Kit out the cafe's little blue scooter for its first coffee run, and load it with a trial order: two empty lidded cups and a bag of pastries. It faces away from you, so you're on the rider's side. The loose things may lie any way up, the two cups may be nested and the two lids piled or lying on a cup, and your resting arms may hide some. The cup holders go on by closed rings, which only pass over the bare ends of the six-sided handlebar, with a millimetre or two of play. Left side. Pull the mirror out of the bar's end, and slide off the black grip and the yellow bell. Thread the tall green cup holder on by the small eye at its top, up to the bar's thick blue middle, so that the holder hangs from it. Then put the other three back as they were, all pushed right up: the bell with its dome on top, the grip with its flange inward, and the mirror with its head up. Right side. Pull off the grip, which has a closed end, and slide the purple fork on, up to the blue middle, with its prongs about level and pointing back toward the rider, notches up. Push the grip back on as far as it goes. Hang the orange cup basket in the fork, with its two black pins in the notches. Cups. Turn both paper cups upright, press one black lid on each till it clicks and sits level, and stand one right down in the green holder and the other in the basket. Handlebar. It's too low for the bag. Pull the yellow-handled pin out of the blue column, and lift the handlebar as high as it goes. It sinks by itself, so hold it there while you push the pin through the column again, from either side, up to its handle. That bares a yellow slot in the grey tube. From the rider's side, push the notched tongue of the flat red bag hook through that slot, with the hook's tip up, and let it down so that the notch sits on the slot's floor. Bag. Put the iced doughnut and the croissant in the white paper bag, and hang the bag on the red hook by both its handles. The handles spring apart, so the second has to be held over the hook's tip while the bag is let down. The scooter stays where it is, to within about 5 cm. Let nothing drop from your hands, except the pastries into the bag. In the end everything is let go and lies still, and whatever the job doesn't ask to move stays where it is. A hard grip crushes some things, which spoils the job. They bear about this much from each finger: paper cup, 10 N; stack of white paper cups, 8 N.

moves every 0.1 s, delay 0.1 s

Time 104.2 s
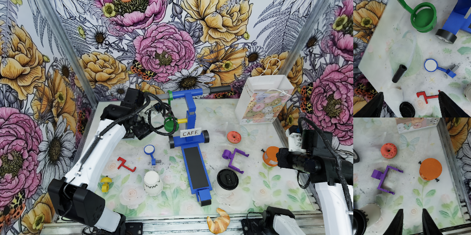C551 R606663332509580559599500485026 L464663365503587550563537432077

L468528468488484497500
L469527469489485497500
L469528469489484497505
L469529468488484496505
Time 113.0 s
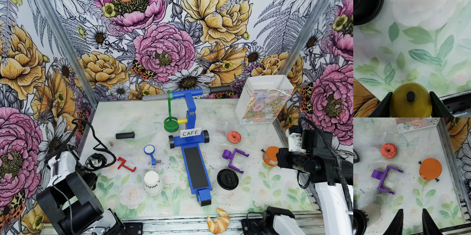C551 R606663332509580559599500485026 L407706315499600493594499467051

hold
hold
hold
L510487516508499501490
L520474532516499502490
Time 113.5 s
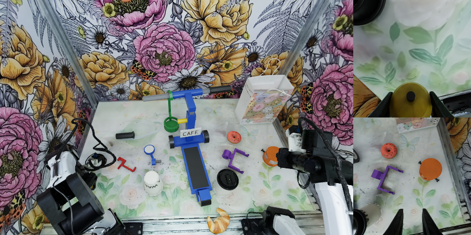C551 R606663332509580559599500485026 L407706315498600494595500468051

L529462545523498502490
L534459551526496501490
L534461551526494499490
L534462552526493498490
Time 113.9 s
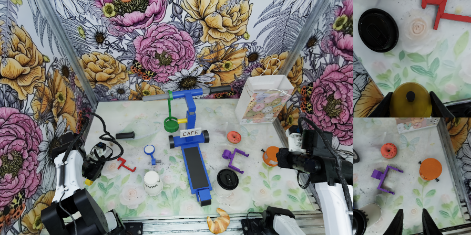C551 R606663332509580559599500485026 L416693328493598517593513467051

L532461554527493498490
L530458557529493499490
L529455559530493500490
L528453560531492500490
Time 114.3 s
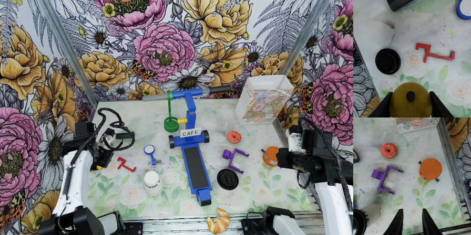C551 R606663332509580559599500485026 L427682342493592539594520472051

L526451561532492501490
L524448562533491501490
L524446563534491501490
L524443564535491501490
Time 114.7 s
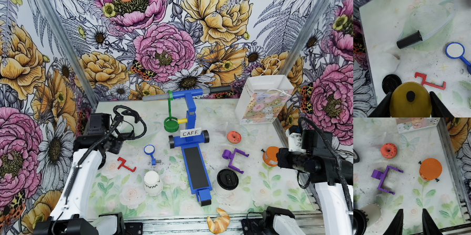C551 R606663332509580559599500485026 L438670357489579560594528479051

L524443565535491501490
L524443565534492501490
L525441564535492501490
L525438563536492500490
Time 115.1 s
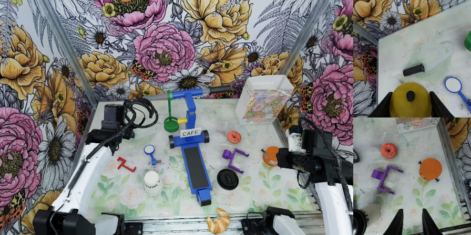C551 R606663332509580559599500485026 L447659373485561578593536490051

L526435562537492500490
L526434560537492499490
L522445546531493498490
L517457531524494498490
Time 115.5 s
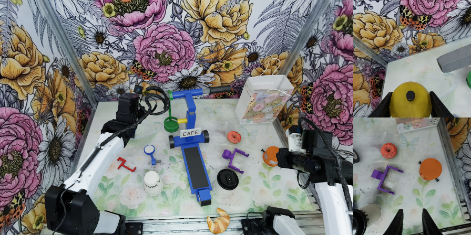C551 R606663332509580559599500485026 L456647389481539590592539502051

L511467518517495498490
L509473514514496498490
L509478513511497498490
L510482512510498498490
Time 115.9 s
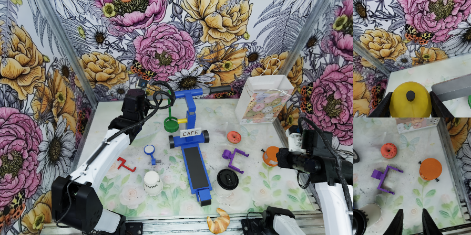C551 R606663332509580559599500485026 L458642392479531592592540508051

L511484512509498498490
L513485511509499497490
L513486511509500497490
L512487510508501497490
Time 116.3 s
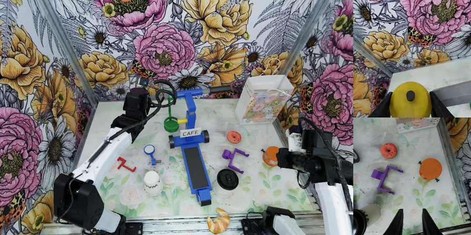C551 R606663332509580559599500485026 L459641393475530592591541511051

L512488509508502497490
L512489509507502497490
L512489509507502497490
L510490509507502497490
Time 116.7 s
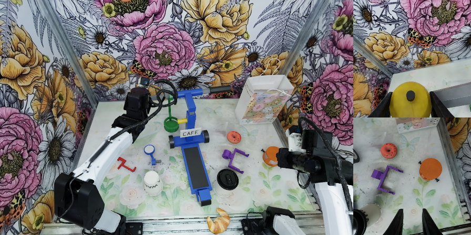C551 R606663332509580559599500485026 L460640393476528593591540511051

L507491508506501497490
L503491505505501497490
L501492503504500498490
L500493501503500498490
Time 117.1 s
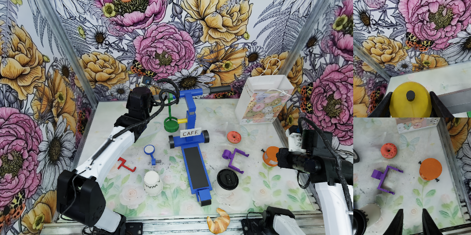C551 R606663332509580559599500485026 L462639395478525594592538511051

L500495500
L499498500
hold
hold
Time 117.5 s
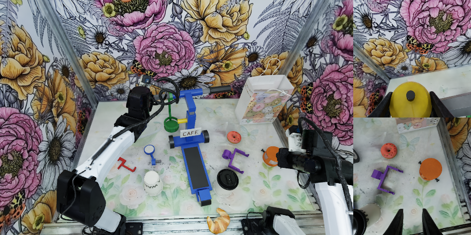C551 R606663332509580559599500485026 L462638396478524595592537512051

hold
L501501498496497500490
L502502496493495500490
L505504496493495500490
L505511496493496501490
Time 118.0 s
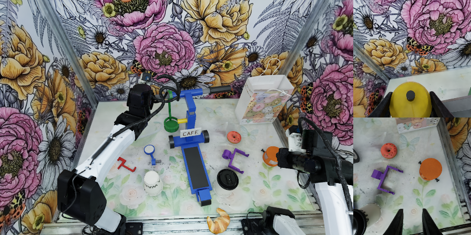C551 R606663332509580559599500485026 L464634396477524594593535513051

L503517498493496502490
L504516499494497503490
L502512499496497503490
L499508498497498502490
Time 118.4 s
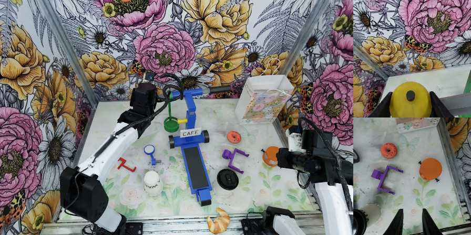C551 R606663332509580559599500485026 L466637396476527593592536514051

L499508499497498502490
L499508499497499502490
L499508499497499502490
L499508499497499502490
L499507499497499502490
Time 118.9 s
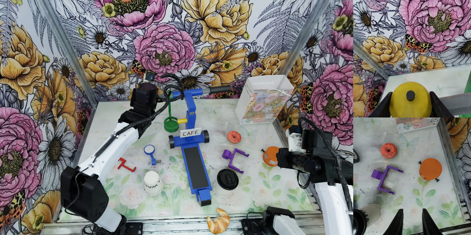C551 R606663332509580559599500485026 L466637396475528593592536514051

L499506499498499502490
L499504499
hold
L500504499
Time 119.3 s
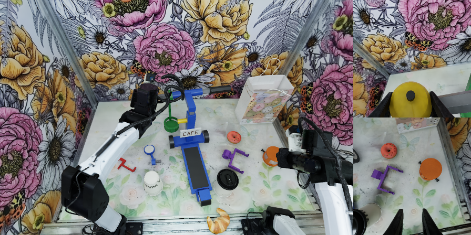C551 R606663332509580559599500485026 L466638395474529592592537514051

L500506500
L499509500499500498490
L499512500499500496490
L499515500499500495490
L499514500499501496490
L500511500499502497490
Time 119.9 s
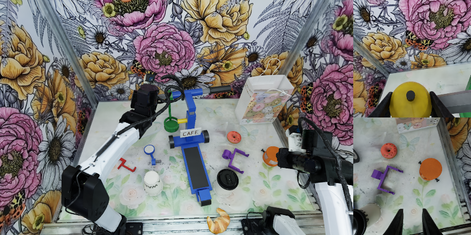C551 R606663332509580559599500485026 L465640395473529592592535516051

L501508499499502497490
L502508499499502498490
L502508499
L501508499
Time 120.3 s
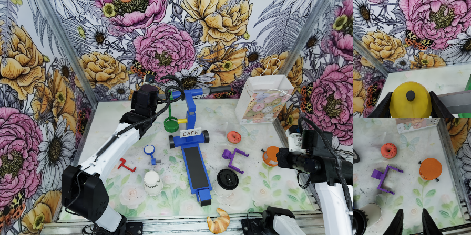C551 R606663332509580559599500485026 L466640395474529592593534516051

L501507499
L501507498
L500507498
L500507498
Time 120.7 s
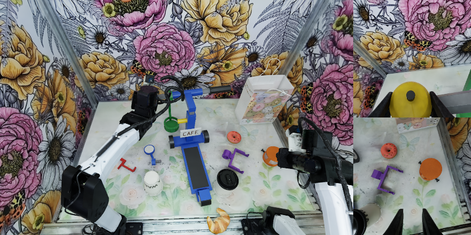C551 R606663332509580559599500485026 L466640395475528593594532515051

L500507498
L500507498497500501490
L500507499497500501490
L500507499497500501490
L500507499497500502490
L500507499497500502490
L499506499
L499505499
L499505499
L500505499
L499506500499500495490
L498507500500500490490
